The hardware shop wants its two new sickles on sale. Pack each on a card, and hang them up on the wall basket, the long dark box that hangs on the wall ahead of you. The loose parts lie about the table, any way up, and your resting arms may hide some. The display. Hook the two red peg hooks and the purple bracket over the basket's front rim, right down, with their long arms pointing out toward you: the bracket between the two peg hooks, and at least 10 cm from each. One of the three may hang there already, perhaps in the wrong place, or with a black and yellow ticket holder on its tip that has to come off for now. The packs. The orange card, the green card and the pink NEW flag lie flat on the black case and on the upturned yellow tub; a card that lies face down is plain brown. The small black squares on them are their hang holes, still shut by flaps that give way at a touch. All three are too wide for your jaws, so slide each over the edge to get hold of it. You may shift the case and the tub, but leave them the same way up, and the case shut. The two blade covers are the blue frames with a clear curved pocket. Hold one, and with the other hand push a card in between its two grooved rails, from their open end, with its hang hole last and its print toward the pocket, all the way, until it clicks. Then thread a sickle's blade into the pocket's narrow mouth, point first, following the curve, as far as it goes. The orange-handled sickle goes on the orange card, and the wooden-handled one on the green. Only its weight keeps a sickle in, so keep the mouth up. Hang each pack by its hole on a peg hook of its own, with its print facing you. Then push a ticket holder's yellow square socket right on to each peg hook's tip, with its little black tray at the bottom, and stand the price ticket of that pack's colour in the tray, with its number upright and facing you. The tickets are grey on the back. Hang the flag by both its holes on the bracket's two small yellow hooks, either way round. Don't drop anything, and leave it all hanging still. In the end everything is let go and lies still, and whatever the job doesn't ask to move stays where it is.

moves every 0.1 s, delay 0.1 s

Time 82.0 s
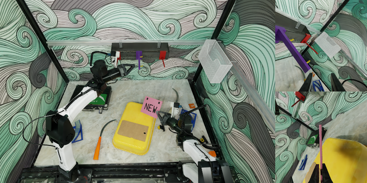C550 R532683364436507576558569543003 L496621404584494553538436433029

R511457526531516472498 L502496497501503498500
R510446534533515472498 L502497497
R507434545535515472498 L502499498
R504430551536514473498
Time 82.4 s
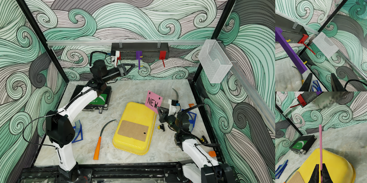C550 R533675372447506585579539547003 L496619403585492551535436432029

R500428556536515472498
R498426557537515472498 L501502501
R495426557537516473498 L500503501
R494429556536518473498 L500503501
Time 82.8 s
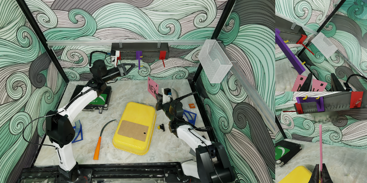C550 R531663391457498590590501543003 L496619403586491551534436431029

R491434554535519473498 L500503501
R489437551533521473498 L500503501
R487443549532523474498 L500503501
R486448546531524475498 L500503501
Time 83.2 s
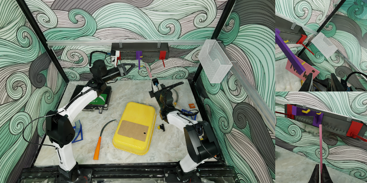C550 R523654409468487594590464525003 L496619403586491551534436431029

R494456528524519483498 L500503501
R504462511518513491498 L500503501
R510462498514507498498 L500503501
R508461496513503502498 L500502501
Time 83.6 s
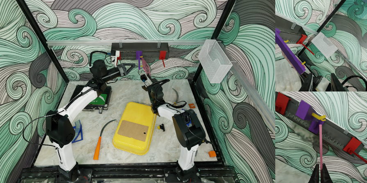C550 R519652416477481596583446509003 L496619403586491551534436431029

R505463497512501504498
R505464497511501505498
R504468497510500505498
R504478497507500504498
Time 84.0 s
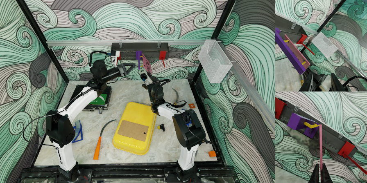C550 R520646416479474594584446504003 L496619403586491551534436431029

R503488497504500502498
R502493498
R501496499
R500497499
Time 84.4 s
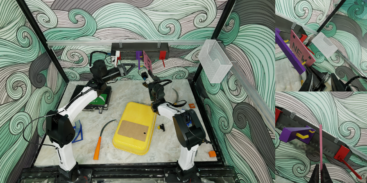C550 R521644416480471593585447502003 L496619403586491551534436431029

R500497499
R500497499
R500498499
hold
hold
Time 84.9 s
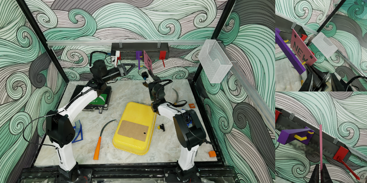C550 R521643416480470593585448502003 L496619403586491551534436431029

R499502501
R499502501
R500502501
R500503501
R500503500
R500503500
R500502500
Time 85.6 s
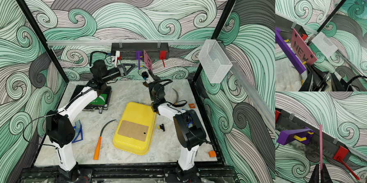C550 R521643416480470593585448502003 L496619403586492551534436431029

hold
R498504499498500500498
R497507498496500500498
R496509497495500500498
R493509497496500500498
R493510498497500500498
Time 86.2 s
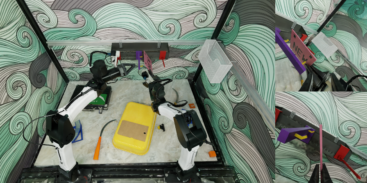C550 R521643416480473594585448503003 L496619403586492551534436431029

R493510499
R494510499
R496509499
R496509499
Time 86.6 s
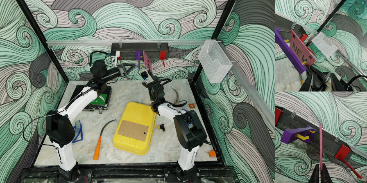C550 R520643415480473594585448504003 L496619403586492551534436431029

R496509499
R496509499
R497509500
R498509500
R500508501
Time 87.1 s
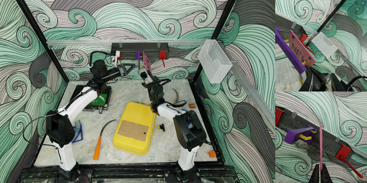C550 R519644415480474594585448504003 L496619403586492551534436431029

R500506501
R499504501
R499503501
R499503501
R499503501
R499503501
R500503501
R500503501
R500502501
R500502501
